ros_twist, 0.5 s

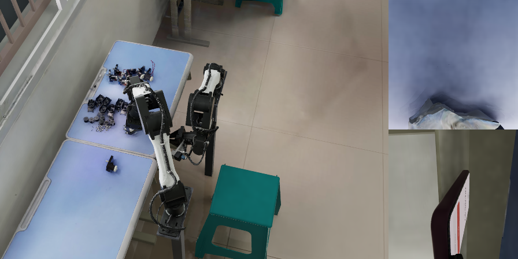R 158 -75 17, 97 12 -19, 19 -1 98, 0. L 278 0 162, 33 10 -94, -27 96 0, 53. Camera -240 968 1605, 15 -57 -81, -97 -25 0

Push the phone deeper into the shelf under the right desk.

right_twist: {linear: {x: -0.040, y: 0.001, z: 0.003}, angular: {x: 0.00, y: 0.01, z: 0.16}}
right_gripper: {position: 0.000}
left_twist: {linear: {x: 0.001, y: 0.001, z: 0.000}, angular: {x: 0.00, y: 0.00, z: 0.00}}
left_gripper: {position: 0.049}
